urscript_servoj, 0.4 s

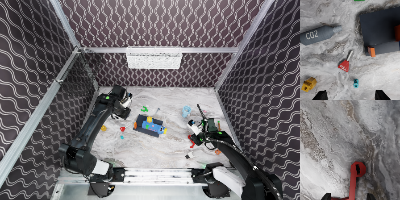R joints 9 59 33 -40 -10 -24, 220 -239 80, 36 24 -90, 56 -83 1, 38. L joints -16 84 85 -71 0 11, 307 215 227, 33 -8 -94, -44 -89 -8, 54. Camera -104 45 890, 62 1 -79, 1 -100 0
servoj([0.1574, 1.0322, 0.5735, -0.7012, -0.1731, -0.4122]) # right
rq_move(153) # right
servoj([-0.2754, 1.4721, 1.4860, -1.2341, 0.0050, 0.1919]) # left
rq_move(108) # left

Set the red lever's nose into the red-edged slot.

servoj([0.1078, 1.0269, 0.5300, -0.7545, -0.1316, -0.4097]) # right
rq_move(156) # right
rq_move(107) # left
